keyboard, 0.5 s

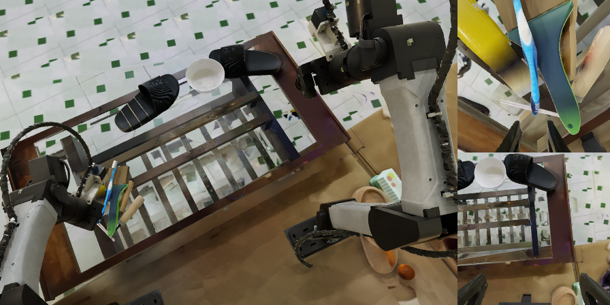R 188 543 373, -20 89 42, 92 1 40, 93. L -345 794 132, 2 100 6, 95 0 -31, 27. Camera 860, 0 94 35, 100 0 0

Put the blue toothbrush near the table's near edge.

L> d3 f19 w3 k1 x1
